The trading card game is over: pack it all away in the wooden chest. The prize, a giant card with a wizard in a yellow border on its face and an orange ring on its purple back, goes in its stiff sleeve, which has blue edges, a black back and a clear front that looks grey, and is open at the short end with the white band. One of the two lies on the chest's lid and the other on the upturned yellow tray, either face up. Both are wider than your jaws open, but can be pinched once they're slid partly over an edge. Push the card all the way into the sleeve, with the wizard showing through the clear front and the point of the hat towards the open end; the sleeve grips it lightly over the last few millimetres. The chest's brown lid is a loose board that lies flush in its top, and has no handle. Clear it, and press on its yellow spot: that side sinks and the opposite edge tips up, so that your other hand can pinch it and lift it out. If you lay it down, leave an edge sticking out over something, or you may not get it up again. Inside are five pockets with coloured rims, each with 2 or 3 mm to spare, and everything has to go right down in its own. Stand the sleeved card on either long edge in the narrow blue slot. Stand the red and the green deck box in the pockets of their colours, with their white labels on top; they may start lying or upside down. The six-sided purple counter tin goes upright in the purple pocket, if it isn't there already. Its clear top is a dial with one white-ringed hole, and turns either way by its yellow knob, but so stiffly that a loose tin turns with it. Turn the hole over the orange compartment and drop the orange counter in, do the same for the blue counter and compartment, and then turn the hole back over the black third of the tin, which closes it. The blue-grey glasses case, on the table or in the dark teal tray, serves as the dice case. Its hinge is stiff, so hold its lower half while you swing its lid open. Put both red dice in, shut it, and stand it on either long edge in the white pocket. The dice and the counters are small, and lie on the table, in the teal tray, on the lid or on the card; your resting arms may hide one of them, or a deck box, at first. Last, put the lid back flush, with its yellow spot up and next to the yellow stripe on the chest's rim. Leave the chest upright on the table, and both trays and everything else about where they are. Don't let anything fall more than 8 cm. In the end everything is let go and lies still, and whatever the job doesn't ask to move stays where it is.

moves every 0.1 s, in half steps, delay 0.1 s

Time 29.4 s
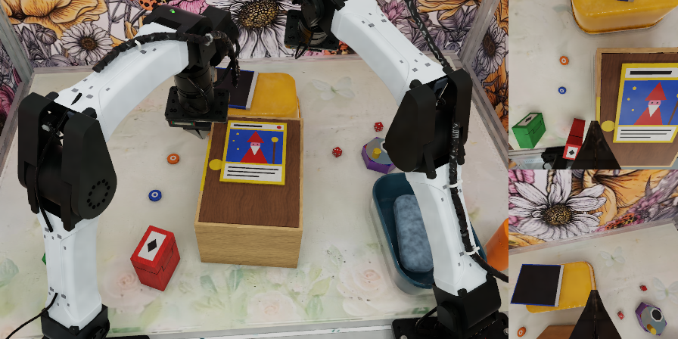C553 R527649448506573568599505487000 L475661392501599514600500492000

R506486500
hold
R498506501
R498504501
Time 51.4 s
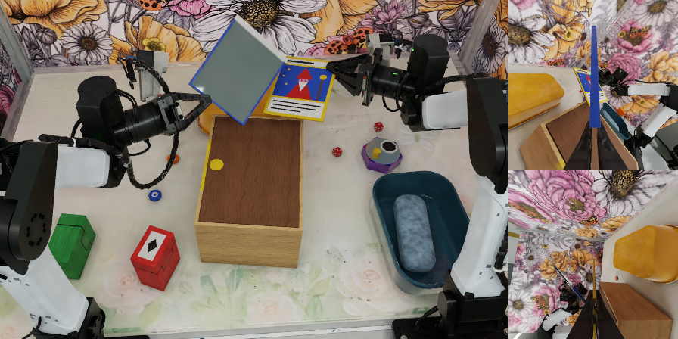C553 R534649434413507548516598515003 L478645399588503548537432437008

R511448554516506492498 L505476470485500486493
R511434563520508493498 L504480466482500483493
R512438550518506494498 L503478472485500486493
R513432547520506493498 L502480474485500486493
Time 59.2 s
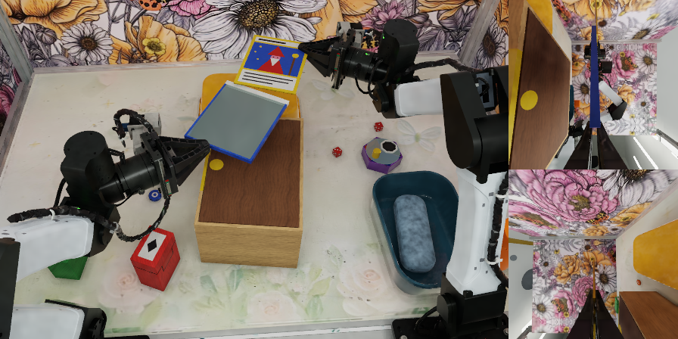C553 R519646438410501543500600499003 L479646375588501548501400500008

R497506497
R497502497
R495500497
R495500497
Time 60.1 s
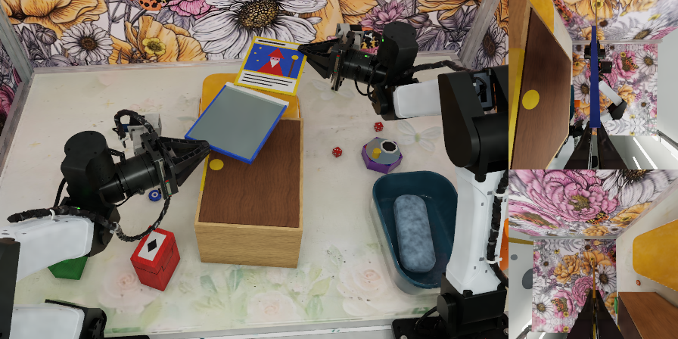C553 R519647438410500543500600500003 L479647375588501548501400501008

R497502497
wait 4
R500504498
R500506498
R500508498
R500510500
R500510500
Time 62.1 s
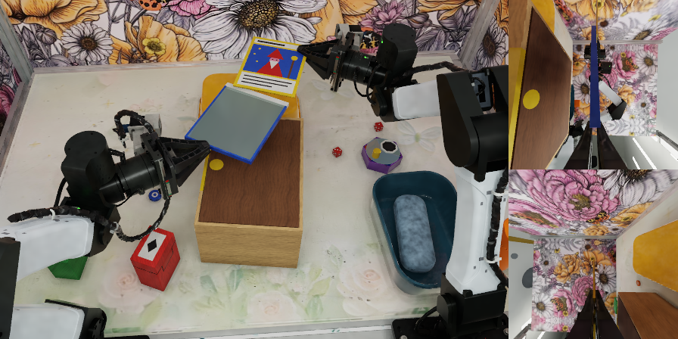C553 R519647437410499543500600501003 L479647375588501548501400501007

R500504500 L500496500
L500496500
L500496500
L500496500
L500496500
L500496500
L500496500
L500496500
L500496500
L500496500
L500496500
hold
L500496500
hold
R500502500
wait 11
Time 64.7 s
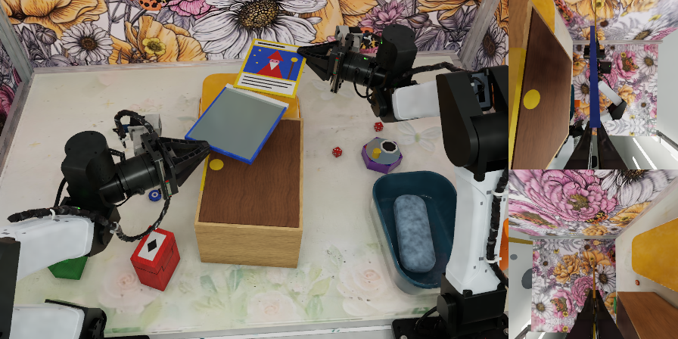C553 R519648437410500543500600500002 L479647375588501548501400501008

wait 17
R500496500
R500494500
R500492500
R500492500
R500494500
R500494500
R500494500
R500494500
R500494500
R500492500
R500494500
R500494500
R500494500
R500492500
R500492500
R500492500
R500492500
R500490500
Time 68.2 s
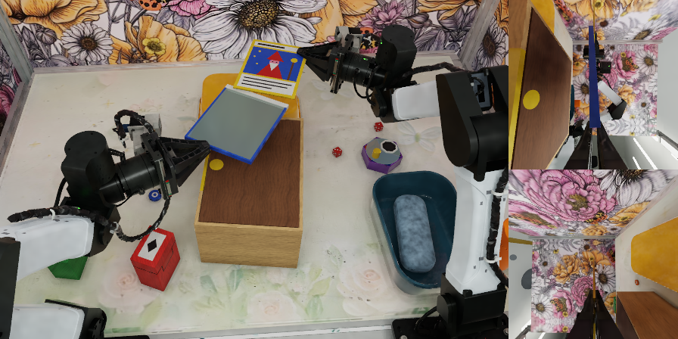C553 R519648437410500543500600499002 L479647375588501548501400501008

R500492500
R500492500
R500492500
R500492500
R500492500
R500494500
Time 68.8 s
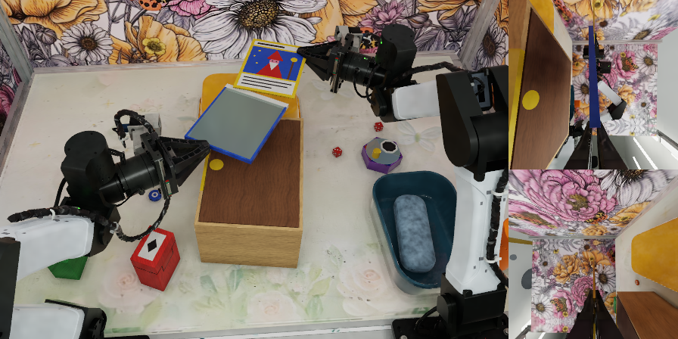C553 R519648437410500543500600500002 L479647375588501548501400500008

R502496500
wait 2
R500498500
R500496500
R500496500
R500494500
R500496500
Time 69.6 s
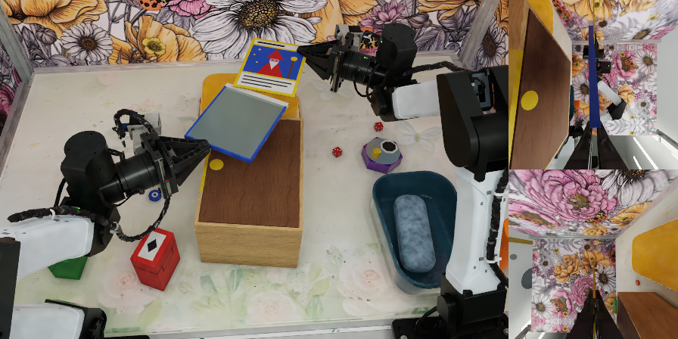C553 R519647437410500543500600500002 L479646375588501548501400500008

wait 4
R500496500
R500496500
R500494500
R500494500
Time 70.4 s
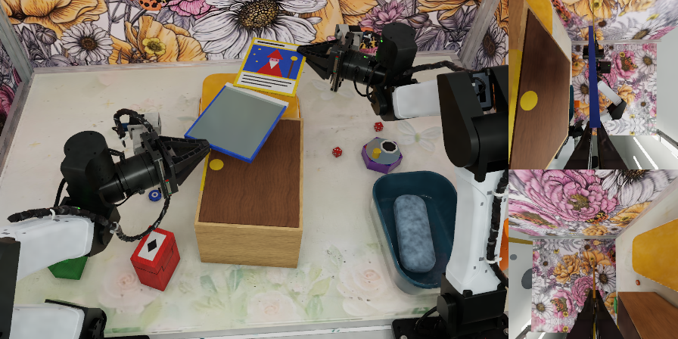C553 R519647437410500543500600500002 L479646375588500548501400499008

R500494500
R500494500
R500494500
R500494500
R500494500
R500494500
R500496500
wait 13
R499498498
R497498497498498500498
R492498492498496500498
R484500488498494500498 L500504500
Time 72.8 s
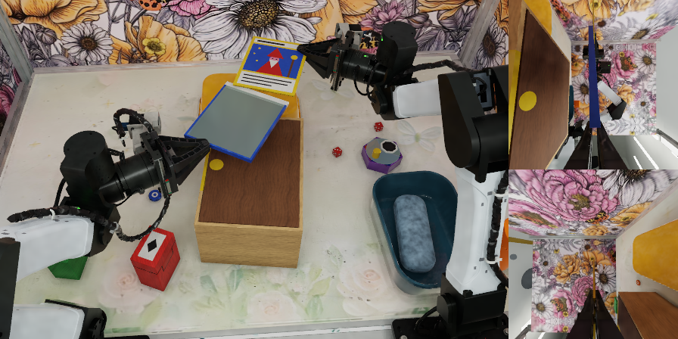C553 R519646437410500543500600500003 L479646375588500548501400499008

R479502485498492500498 L500506500
R478504482498490500498 L500506500
R483504485498492500498 L500506500
R486504488498492500498 L500504500
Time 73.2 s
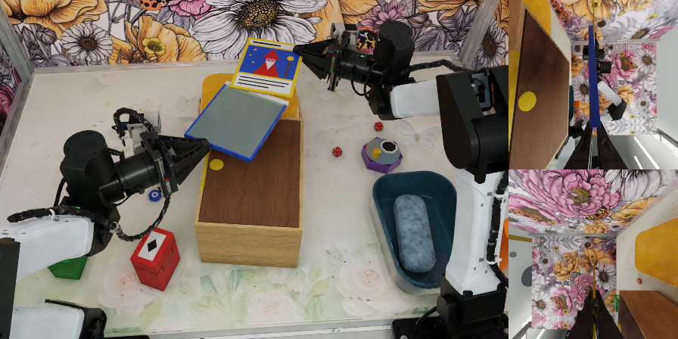C553 R516646436408500540500600501003 L479646375588500548501400498008

R486504488498492500498 L500504500
R486504490496494499498 L500504500
R487504493 L500504500
R486504497498502500498
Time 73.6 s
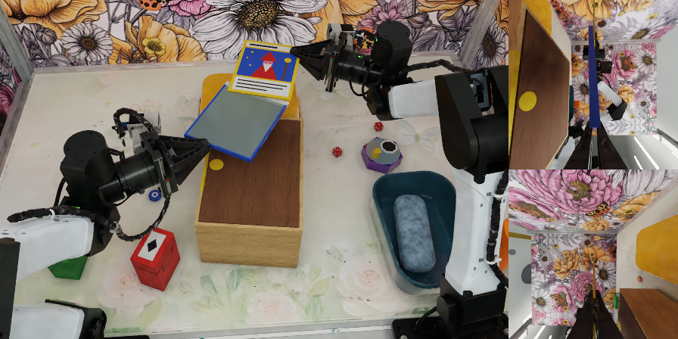C553 R515646434407500537501600501003 L479646375588500548501400499008

R486502499498506500498
R486502499498506500498
R489502501498508501498
R499504506496508501498
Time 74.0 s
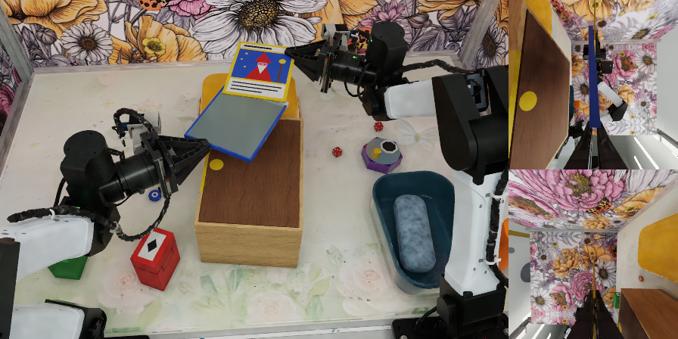C553 R512645433407500537501600502003 L479646375588500548501400499008

R502506507496508501498
R505506505496508501498
R505506503496506501498
R503506503496506501498
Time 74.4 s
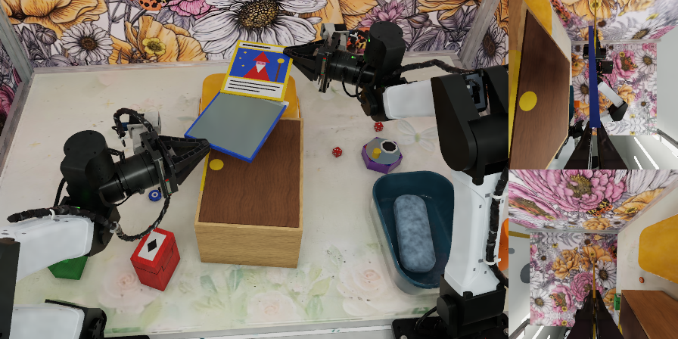C553 R512645434407500538501600502003 L479646375588500548501400499008

R503506503496506501498
R504508501496506501498
R502508500
R500506500
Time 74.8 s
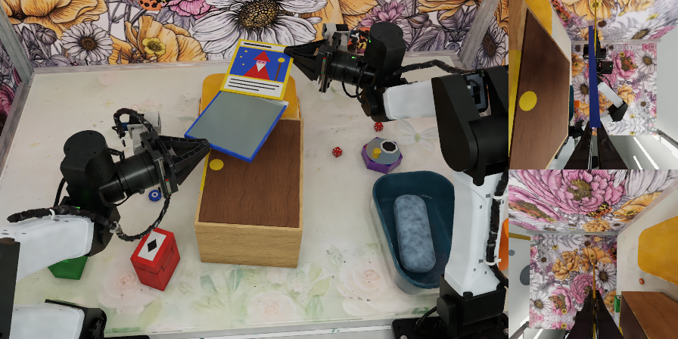C553 R512646434409500540501600501003 L479646375588500548501400499008

hold
hold
hold
hold
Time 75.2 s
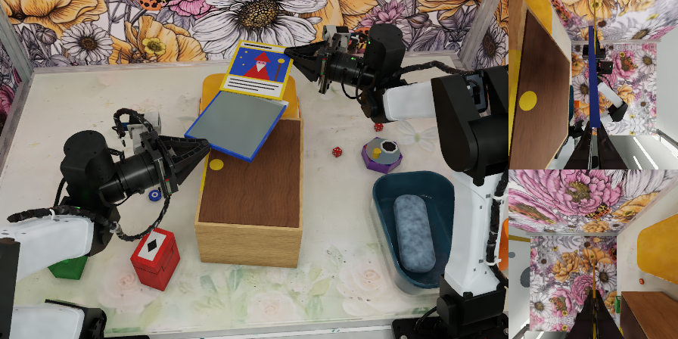C553 R512646434409500541501600500003 L479646375588500548501400499008

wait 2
R502498499502502500498
R506498500502508500498
R511496497502514500498
R514494493502518500498
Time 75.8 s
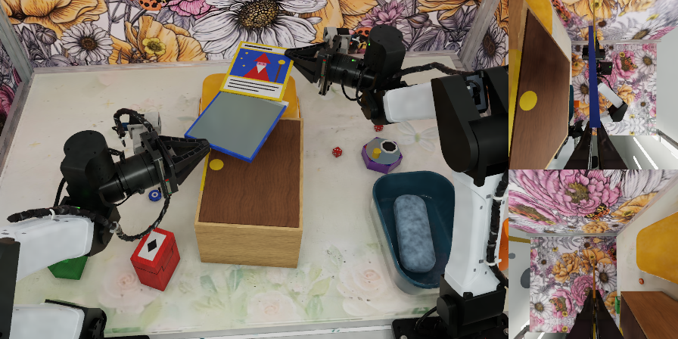C553 R513647434410501543500600500003 L479646375588500548501400500008

R515494491504520501498
R515494489504520501498
R513494489504520501498
R514494487504520501498
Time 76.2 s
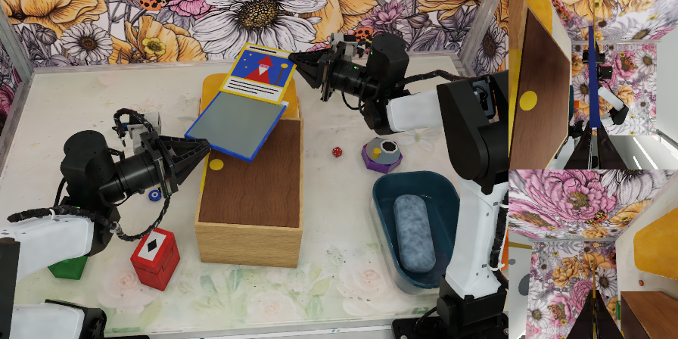C553 R515647431413501550500600499003 L479646375588500548501400500008

R512494486504516501498
R512496484504514501498
R509496488502512499498
R507496487502508499498
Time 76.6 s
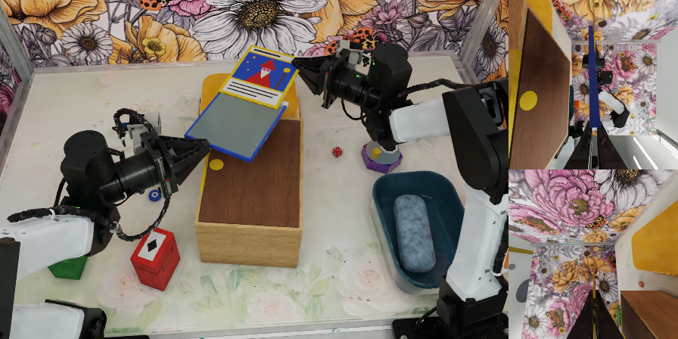C553 R516647428418501557500600499003 L479646375588501548501400500008

R502496490
R500498490
R497500487
R494500482
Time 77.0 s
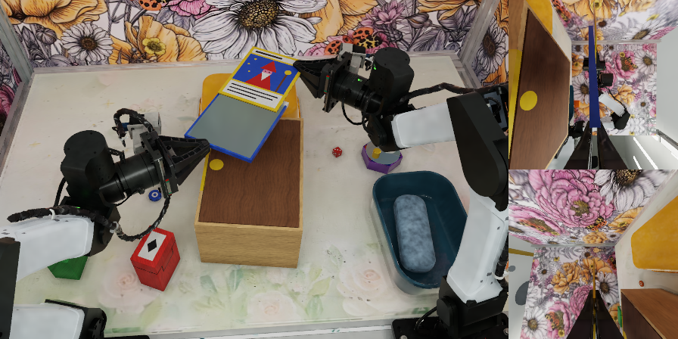C553 R516647425419501558500600498003 L479646375588501548501400500008

R493496486
R495496488504500499498
R497496489
R495498486504498499498
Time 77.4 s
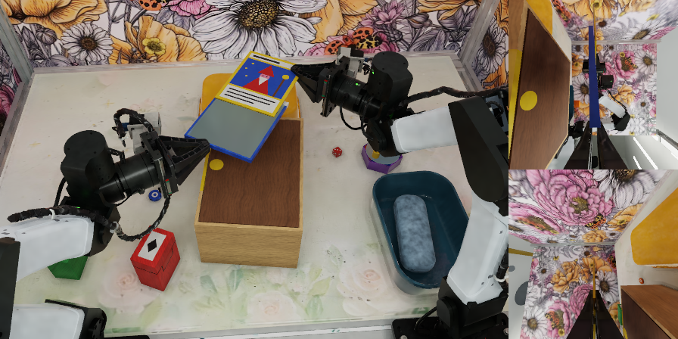C553 R515647423419502558500600498003 L479646375588501548501400500008

R496496491
R494496490
R496496491
R496496491
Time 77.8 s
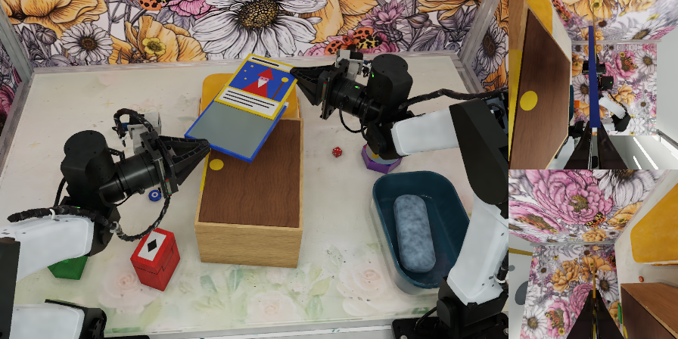C553 R515647421418502558500600497003 L479646375588501548501400500008

R497496495
hold
hold
hold
R499496498
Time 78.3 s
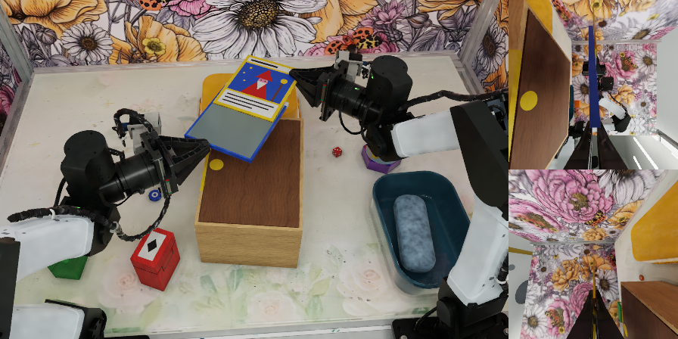C553 R514647420418501557500600498003 L479646375588501548501400500008

R498496493504504499498
R491498479
R488498466
R483500459502504500498
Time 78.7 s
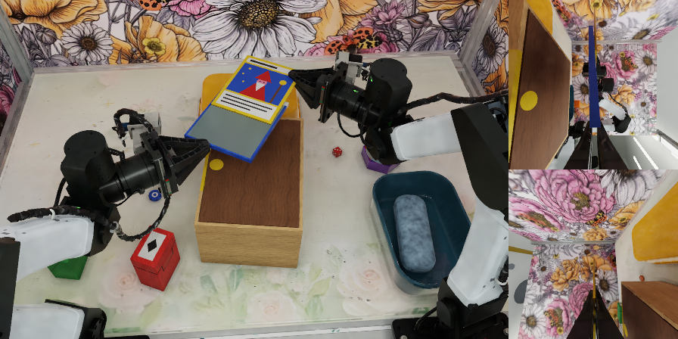C553 R513646417419501558501600500003 L479646375588501548501400500008

R483500461
R490502475
R492502482
R495502486
